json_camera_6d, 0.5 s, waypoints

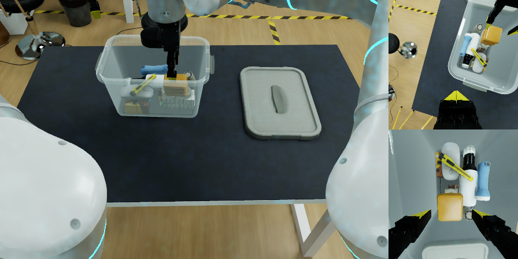R -62 -178 1008, -1 64 77, 3 -77 64, 81. L -297 -340 978, -1 64 77, 27 74 -62, 0. Camera 795, 1 -65 -76
{"right": {"position": [-0.062, -0.178, 1.008], "rotation": [-0.999, -0.031, 0.013, 0.032, -0.765, 0.643], "gripper": 0.081}, "left": {"position": [-0.297, -0.340, 0.978], "rotation": [0.962, -0.205, 0.179, 0.272, 0.738, -0.618], "gripper": 0.000}}

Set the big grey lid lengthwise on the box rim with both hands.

{"right": {"position": [-0.003, -0.230, 0.974], "rotation": [-0.998, 0.023, -0.053, -0.052, -0.771, 0.634], "gripper": 0.082}, "left": {"position": [-0.296, -0.340, 0.978], "rotation": [0.962, -0.205, 0.179, 0.273, 0.737, -0.618], "gripper": 0.000}}
